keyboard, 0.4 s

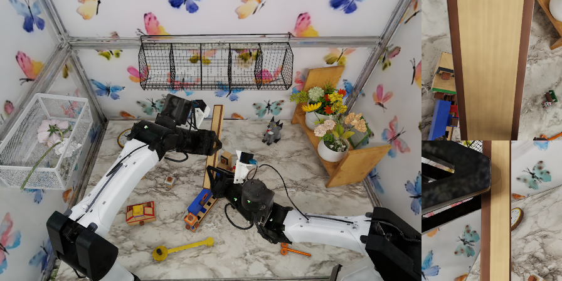R 3 621 417, -61 7 79, 60 69 41, 16. L 1 569 470, 60 68 41, 79 -43 -44, 53. Camera 867, 0 76 65, 100 0 0

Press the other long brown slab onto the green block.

R> x16 L> s1
